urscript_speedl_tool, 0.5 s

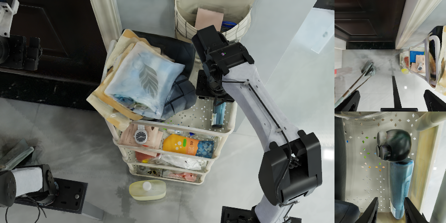R 126 939 366, 5 99 11, 99 -3 -15, 39. L -329 768 404, 6 89 45, 99 1 -15, 94. Camera 1299, 0 95 32, 100 0 0

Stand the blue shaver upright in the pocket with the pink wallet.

speedl(in_tool([0.014, 0.015, 0.033, -0.28, -0.01, -0.02]), a=5) # right
rq_move(151) # right
speedl(in_tool([0.000, 0.000, 0.000, 0.00, 0.00, 0.00]), a=5) # left
rq_move(0) # left
